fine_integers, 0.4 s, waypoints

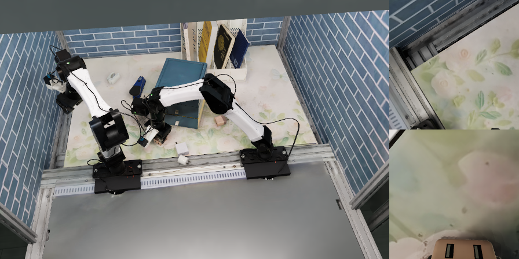R 134 132 24, -7 5 -100, 67 74 -1, 41. L 151 439 259, 15 38 -91, 85 -52 -8, 57. Camera -696 67 1150, 61 -7 -79, -11 -99 0
13380,13204,2387,-11002,-28520,-381,4061,15100,43905,25851,-24878,-13645,-4630,5749

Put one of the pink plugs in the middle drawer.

12937,11749,7645,-11039,-28527,-353,2889,16180,41765,25037,-25353,-12860,-4703,5728
